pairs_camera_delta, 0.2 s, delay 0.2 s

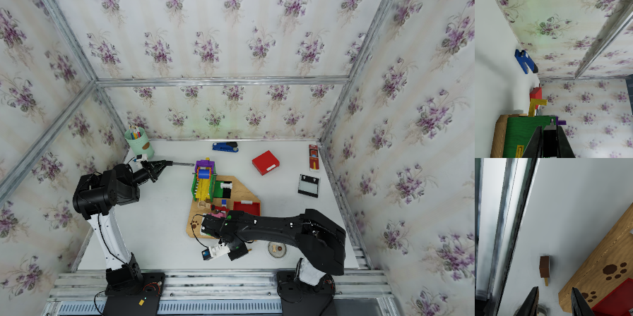R -9 342 776, 2 60 80, -38 -74 56, 31. L -346 24 968, 75 -50 43, 1 -65 -76, 14. Camera 887, 0 -64 -77

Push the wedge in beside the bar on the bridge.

R: position x=+16 y=+8 z=+0 rotation rx=-1.1 ry=+2.1 rz=-2.5 grip=+1 | L: position x=-1 y=+1 z=+0 rotation rx=-0.1 ry=-0.3 rz=-0.3 grip=-14
